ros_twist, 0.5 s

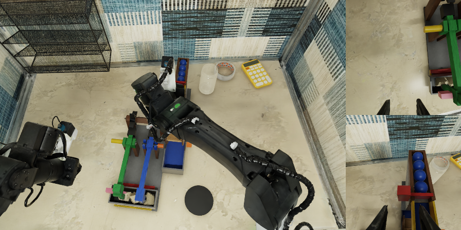R 459 -53 226, 84 -14 -52, -16 -99 1, 44. L 228 231 186, 33 -9 -94, -26 -96 0, 36. Camera 19 -46 827, 49 -2 -87, -5 -100 -1

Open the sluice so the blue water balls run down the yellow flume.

right_twist: {linear: {x: 0.005, y: 0.000, z: 0.000}, angular: {x: 0.00, y: 0.00, z: 0.00}}
right_gripper: {position: 0.044}
left_twist: {linear: {x: 0.000, y: 0.000, z: 0.000}, angular: {x: 0.00, y: 0.00, z: 0.00}}
left_gripper: {position: 0.036}
